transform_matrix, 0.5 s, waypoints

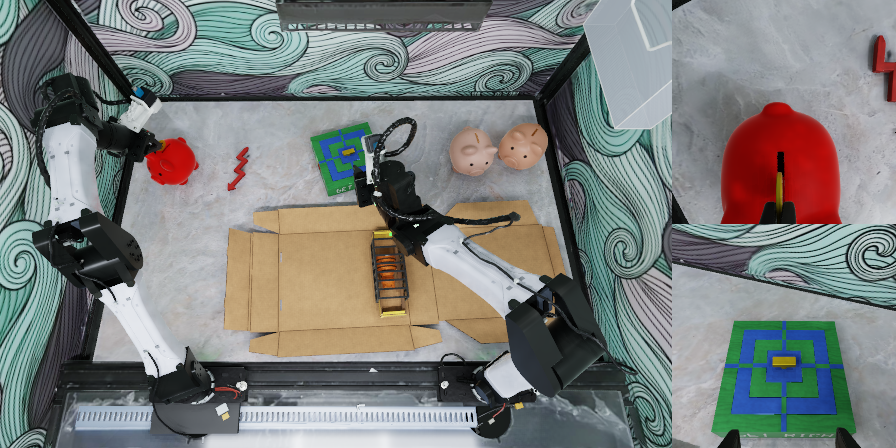R 441 -56 171, 84 27 -48, 31 -95 0, 47. L 517 431 137, 40 -24 -88, -48 -88 1, 2. Camera 39 10 893, 35 0 -94, 0 -100 0
right matrix: 0.457 0.306 0.836 0.441 0.144 -0.952 0.270 -0.056 0.878 -0.003 -0.479 0.171; gripper: 0.047
left matrix: 0.780 -0.480 0.402 0.517 -0.419 -0.877 -0.235 0.431 0.466 0.015 -0.885 0.137; gripper: 0.002

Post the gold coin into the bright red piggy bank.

right matrix: 0.458 0.306 0.835 0.442 0.144 -0.952 0.270 -0.057 0.877 -0.004 -0.480 0.172
left matrix: 0.770 -0.489 0.410 0.519 -0.426 -0.872 -0.240 0.429 0.475 0.010 -0.880 0.135; gripper: 0.000
